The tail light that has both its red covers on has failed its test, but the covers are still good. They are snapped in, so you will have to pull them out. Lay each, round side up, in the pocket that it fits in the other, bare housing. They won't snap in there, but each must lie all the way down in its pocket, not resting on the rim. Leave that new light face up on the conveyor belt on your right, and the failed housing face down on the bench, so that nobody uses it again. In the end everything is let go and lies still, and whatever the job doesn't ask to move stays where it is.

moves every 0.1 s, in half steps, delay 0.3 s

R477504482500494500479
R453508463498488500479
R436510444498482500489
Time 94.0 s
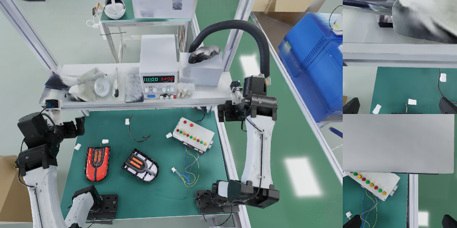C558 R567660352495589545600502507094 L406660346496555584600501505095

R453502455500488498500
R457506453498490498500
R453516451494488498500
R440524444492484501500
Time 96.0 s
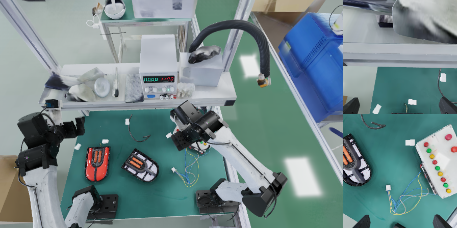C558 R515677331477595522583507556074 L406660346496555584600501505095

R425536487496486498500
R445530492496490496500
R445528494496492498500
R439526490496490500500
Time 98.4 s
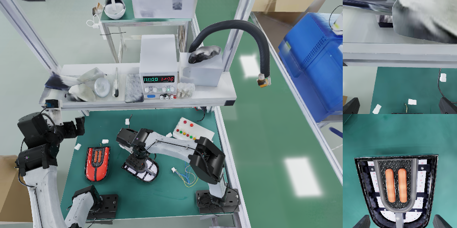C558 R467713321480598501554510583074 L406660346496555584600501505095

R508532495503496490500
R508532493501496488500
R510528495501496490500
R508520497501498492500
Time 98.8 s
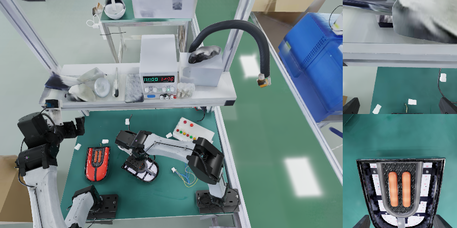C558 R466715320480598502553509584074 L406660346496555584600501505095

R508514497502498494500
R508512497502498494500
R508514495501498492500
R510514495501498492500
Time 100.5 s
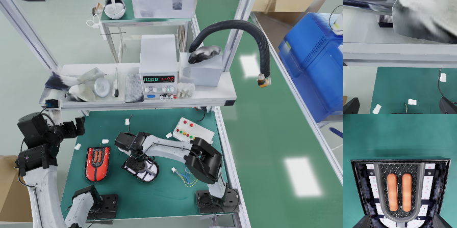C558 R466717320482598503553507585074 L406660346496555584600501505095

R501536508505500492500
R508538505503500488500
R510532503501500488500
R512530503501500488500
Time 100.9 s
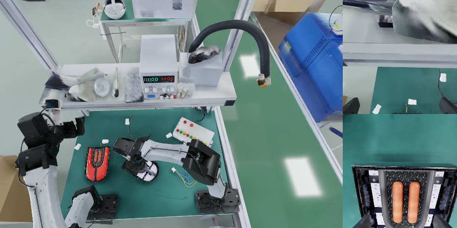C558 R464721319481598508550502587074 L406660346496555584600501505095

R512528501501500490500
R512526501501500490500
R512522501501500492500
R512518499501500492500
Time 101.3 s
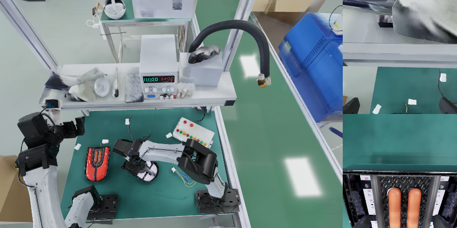C558 R464725319484598508550501586074 L406660346496555584600501505095

R510510501500500494500
R508504501
R506504502
R506504500
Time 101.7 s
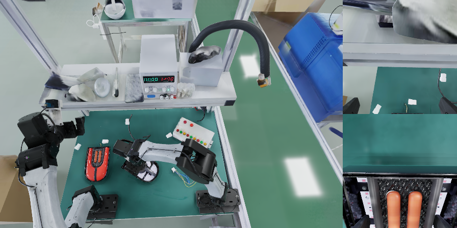C558 R464726320485598508550500586074 L406660346496555584600501505095

R506504502
R506504502
R506504502
R506504502
R506504502
R506504500
R504502500
R504502500
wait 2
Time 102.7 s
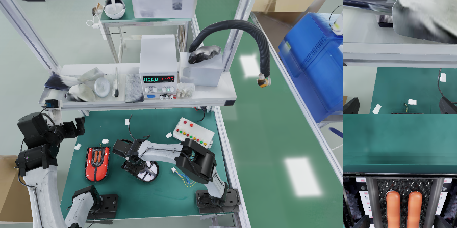C558 R464726320486599508550500586074 L406660346496555584600501505095

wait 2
R502502502500500500460 L500500500500500500460
R502504502500500500460 L500500500500500500460
R500502500500500500460 L500500500500500500465
R502500498500500500460 L500500500500500500483
R502502498500500500460 L500500500500500500492
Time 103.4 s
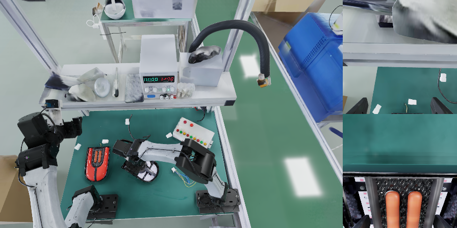C558 R464726320487599508550500586073 L406660346496555584600501505065

R502504500
R498476502502500506490
R494448502507500514490
R507422510505504514490 L508512495494498500500
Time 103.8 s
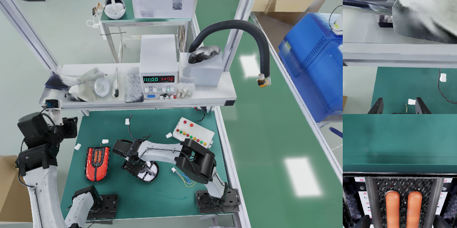C558 R464726320487599508550500586073 L406660346496555584600501505039

R519398519503510516490 L513526489488498503500
R522394523503512516490 L515532487486496503500
R536404530501516512490 L513538481484494503500
R550418531499516508490 L509542479482492503500
R568428530494518504490 L509544479480492503500
R553440518496514504490 L503538482484492501500
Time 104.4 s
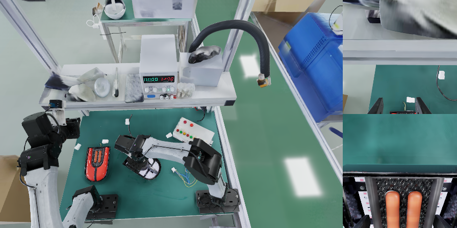C558 R468718322485598509553500585073 L408662345496557582600502504039

R557446514496512506490 L503538482482492503500
R563452514496512506490 L505540480482492503500
R577454515496512504490 L511542479480494503500
R563462512498510504490 L505538480484494503500
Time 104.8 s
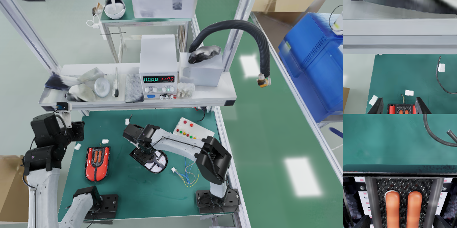C558 R477710328487599509561501579073 L411666343494562578600503505039

R565466510498508504490 L503538480484492503500
R571470507498508504490 L505540478482492503500
R583470509498510504490 L509542477482492505500
R567470508500508504490 L503534480484492505500
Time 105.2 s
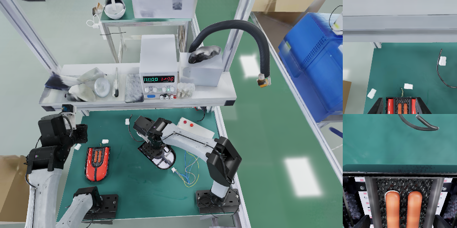C558 R488706332488599508568502574073 L413670342493567574600505505039

R566472504500508504490 L501536480484492505500
R568476501500508504490 L501538478482492505500
R582476501500510504490 L504544476480492505500
R566476502502508504490 L503538478482492505500
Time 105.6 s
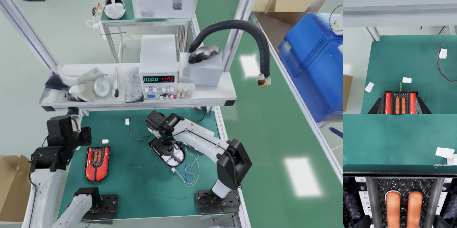C558 R499703335490599508573502569073 L415674340491571570600507506039

R566478498504506506490 L501538478482492505500
R570482497504508506490 L501540478482492507500
R582484497504510504490 L502546476480492507500
R562482500504508504490 L499540478482492507500
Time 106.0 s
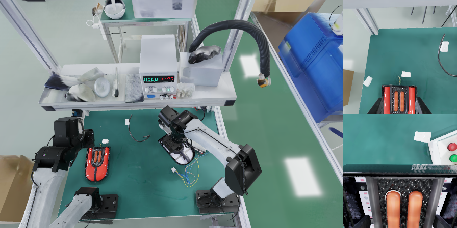C558 R511701336491599508577502563072 L417677338490574566599508506039

R562484496504506504490 L499538478482490507500
R568488493504508504490 L500540476482490507500
R584490490504510504490 L502546474481492509500
R564488492506508504490 L496538476483492509500
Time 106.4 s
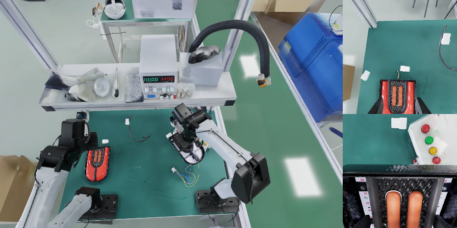C558 R522700337492599510582501558072 L419681336488577562599510507039

R562490492506506504490 L496540476483490509500
R564492492506506502490 L498540474481490511500
R578494493506510502490 L502546470481490511500
R584494492506512502490 L500550468479490513500
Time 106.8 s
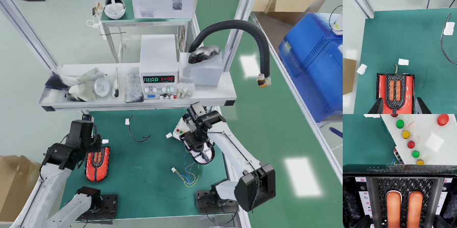C558 R535699338493599511586500551072 L421686334486581557599512507039

R584498492506510502490 L498552468479488513500
R574500493506508500490 L496548470479488513500
R570504499506508500490 L494546470481488515500
R570506503506508502490 L494546468481488515500
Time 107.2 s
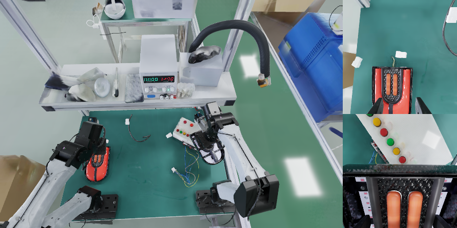C558 R548698338495599513591499542072 L424692331483585550599515507039

R567506508506508502490 L492544468481490515500
R571510515506510502490 L490544471481490517500
R568514524506508502490 L488542473483490517500
R572514529508508501490 L488544473483490519500
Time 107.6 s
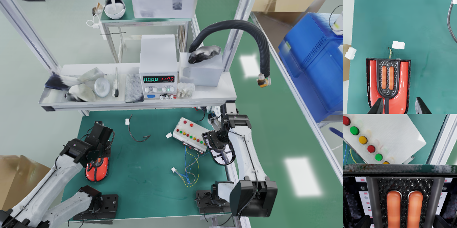C558 R562699337498599513594498533072 L427699329479588543598519508039

R550506527510504501490 L487532479487490515500
R550502533512504501490 L485530483489490517500
R559500538512506501490 L483532483489492517500
R571502545512510501490 L483540483485492519500
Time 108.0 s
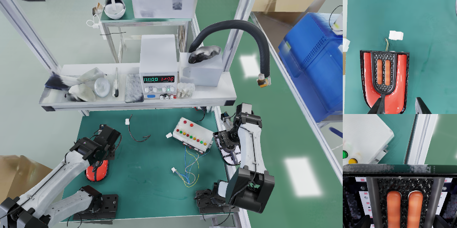C558 R575703338499599511597498523072 L428705327475590536597524509039

R559498540512508499490 L483532485487494517500
R557498540514508499490 L483528487489494515500
R561500540512508499490 L483526485491496513500
R573504543510512501490 L481532483489496511500
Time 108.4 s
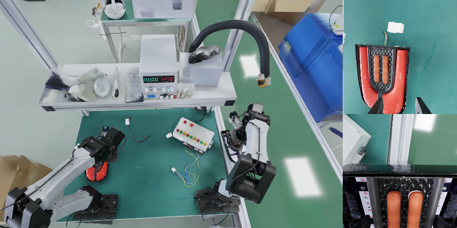C558 R585706342500599510599499517072 L429710325470591530596528510039

R561502538512510499490 L483526485489498511500
R559506538512510501490 L483524485489498509500
R557508536512510501490 L485524483488498507500
R559514536510510503490 L485528479486498507500
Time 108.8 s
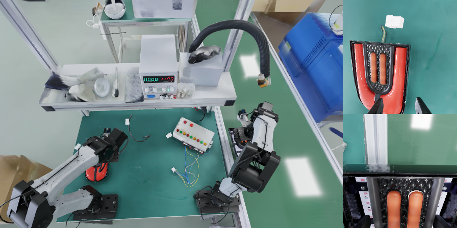C558 R596708346500599510600499510072 L428714325468591527595530511039

R556514534508510503490 L485528479484498507500
R534500528510506501490 L487520481486498505500
R520502525510504501490 L487514483488498505500
R511506521510502501490 L487510481490500505500
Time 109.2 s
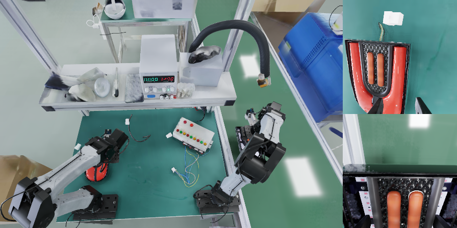C558 R605713349499600510600500503072 L428717325467591525594531511039

R511512519510504501490 L487508481490500507500
R511514517508504501490 L487508481488500507500
R509510515510504501490 L487506481490500507500
R507510514508504503490 L487506481490500507500
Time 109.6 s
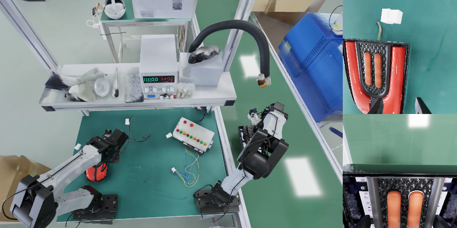C558 R609715351499600510600501500072 L428718325468592523595530511039

R505512512508504503490 L487506481490500507500
R505514510506504504460 L487506481490500507500
R503512510506504504460 L487506481490500507500
R501506508506504504460 L487506481490500507500
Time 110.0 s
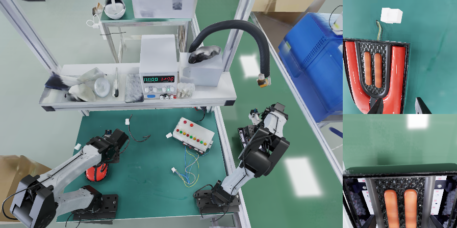C558 R611718352500599511600501499059 L428718325468592523595531511039

R496502506506504504490 L487506481490500507500
R496498504506504504490 L489506483490500507500
R494498504506504504490 L491504489492500505500
R494498504506504504490 L496500494
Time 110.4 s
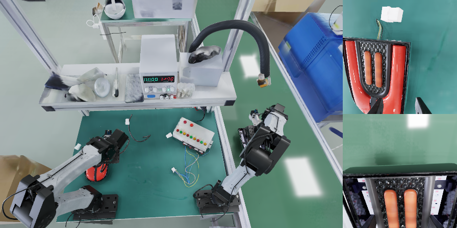C558 R612720352499599511600501499059 L428718324467592522594531511039

R494498504506504504490 L496500496
R494498504506504504490
R494498504506504504490
R494498502504502504490
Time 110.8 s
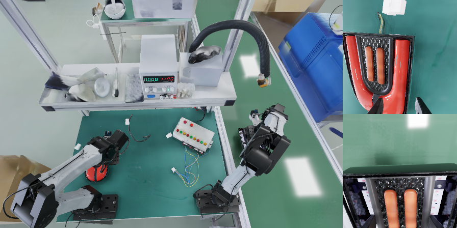C558 R612720352499599511600501499059 L427719322465592520594533510039

R496496502
R498494502
R500494502
R500494500
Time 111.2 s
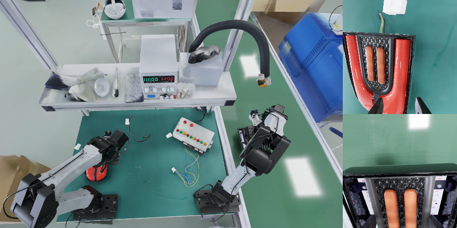C558 R612720353498599512600502498059 L427719322465592519594533510039

R500494500
R500500500 L499512510504500496500
R498504500500500500490 L499522518507500491500
R498508498498500502490 L500528524509500489500
R498508498 L508520528511502489500
R498512498 L512516525507502491500
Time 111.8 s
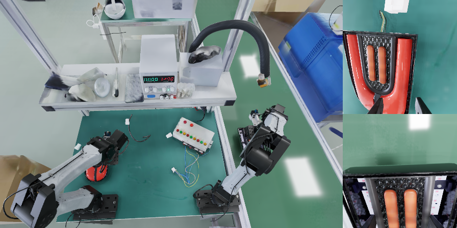C558 R612720353498599512600503497059 L425720322465592518594534511039

R496516496496500504490 L511514517502502496500
R496514496 L509512511
R496514496 L507512508498502500500
R498510496 L506512506498502500500
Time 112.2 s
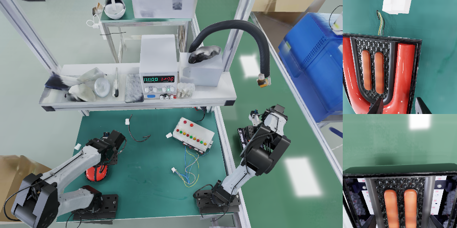C558 R612721353497599512600503497059 L425723323467592519594531512039

R498508498496500502490 L506512506
R498508498 L504512504496502500500
R498506500 L504514502496502500500
L504512504
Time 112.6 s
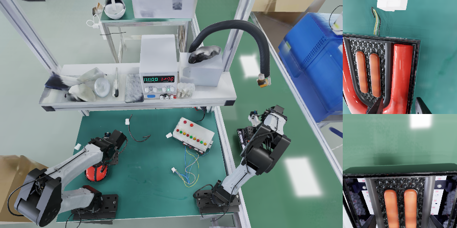C558 R611723353496599511600504497059 L425725323466593516594533510039

L506506506
L507502508
L506502506502500498500
L506502506
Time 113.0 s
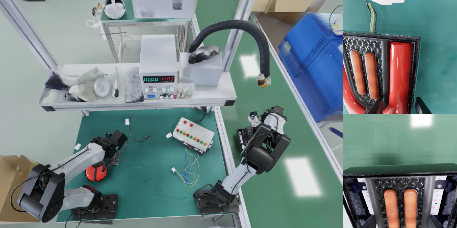C558 R611724353496599510600505497059 L424727323464593513593535509039

L506502506
L507500508
R502496500 L507500508
R502496500 L507500508
L507500508
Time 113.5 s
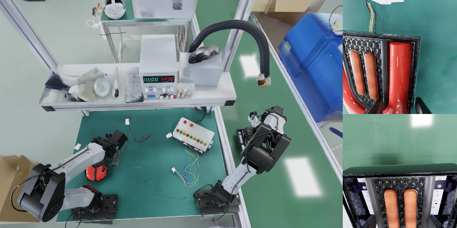C558 R611724352495599510600505497059 L424727322464593513593535509039

L507500508
L507500508
L507500508
L507500508
L504500506
L504498506
L504498506
L504498506
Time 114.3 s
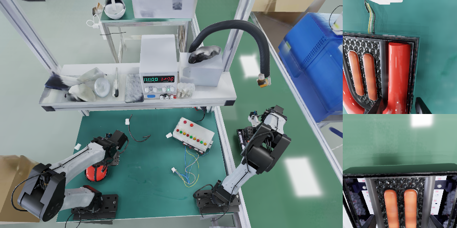C558 R611724352496599510600505497059 L424727323465593513593535509039

L504498506
L504498506
L504498506
L504498506
L504498506
L502498506
L502498506
R500498500500500500515 L502500506502498498461
R500498500500500500515 L504502504502500500461
R500496500502500500513 L502506500500498498473
R498498498 L502504498500498498473
R498482500506500496500 L502506498500498498473
R500466504510500493500 L502506498
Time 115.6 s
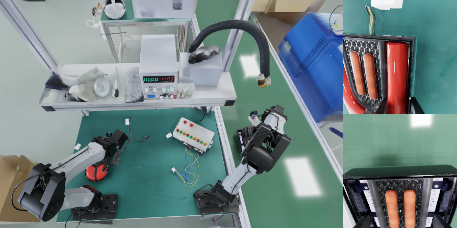C558 R612723353496599510600504497073 L425727323464592514593535508027

R502446504515500489500 L508480505511496491490
R504436504517500487500 L515454513525496484490
R500454502513500491500 L533434510521490487490
R498476500506500496500 L544422503514486493490
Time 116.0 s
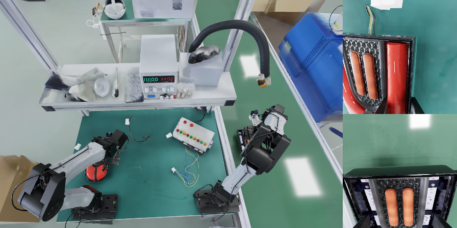C558 R612721353498599513600503497073 L425727323464592514593535508027

R496496498 L546428493502484500490
R496502496 L549444483494482502490
L550456475490480505490
L558460474488480505490
